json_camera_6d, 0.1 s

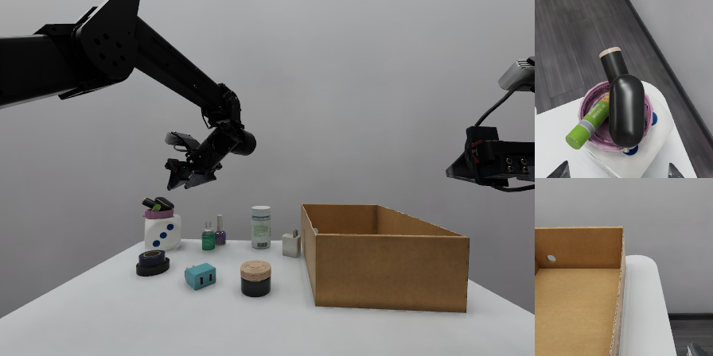R 281 -5 276, 0 22 98, 100 4 -1, 83. L -217 19 544, -72 60 35, 43 -3 90, 46. Camera 194, -1 -100 -3
{"right": {"position": [0.281, -0.005, 0.276], "rotation": [0.040, -0.976, 0.216, 0.999, 0.039, -0.009], "gripper": 0.083}, "left": {"position": [-0.217, 0.019, 0.544], "rotation": [-0.554, -0.797, 0.239, 0.426, -0.025, 0.904], "gripper": 0.046}}

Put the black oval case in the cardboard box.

{"right": {"position": [0.281, -0.005, 0.276], "rotation": [0.040, -0.976, 0.215, 0.999, 0.039, -0.009], "gripper": 0.083}, "left": {"position": [-0.218, 0.018, 0.545], "rotation": [-0.554, -0.799, 0.235, 0.426, -0.029, 0.904], "gripper": 0.047}}
